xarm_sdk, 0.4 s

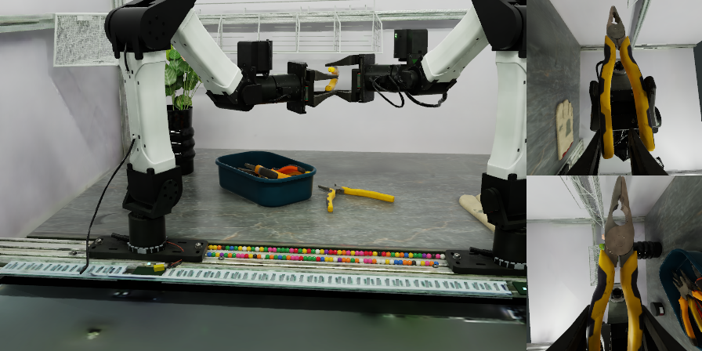R 382 -14 260, 43 90 -5, -4 -3 -100, 52. L 329 -11 252, 51 -86 1, -2 0 100, 30. Camera -854 29 394, 96 8 -28, 9 -100 0
right.set_servo_cartesian([382.3, -14.0, 260.3, -92.6, 1.5, -25.5])
right.set_gripper_position(481)
left.set_servo_cartesian([328.6, -10.6, 251.9, 89.6, -0.9, 30.5])
left.set_gripper_position(277)

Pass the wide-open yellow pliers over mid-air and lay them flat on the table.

right.set_servo_cartesian([359.5, -39.8, 248.5, -98.0, -1.8, -25.3])
right.set_gripper_position(106)
left.set_servo_cartesian([309.2, 34.8, 244.3, 95.5, -0.9, 31.2])
